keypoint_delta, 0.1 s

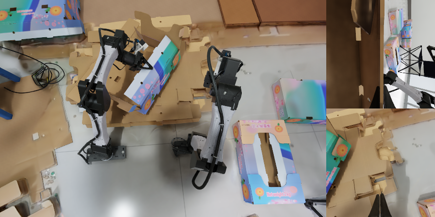R 239 674 409, 13 72 68, 98 0 -19, 0. L -42 767 510, 89 44 -13, 41 -88 -24, 3. Camera 1017, 3 93 36, 100 -3 0

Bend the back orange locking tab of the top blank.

R500500500 L501500500498501501502493499
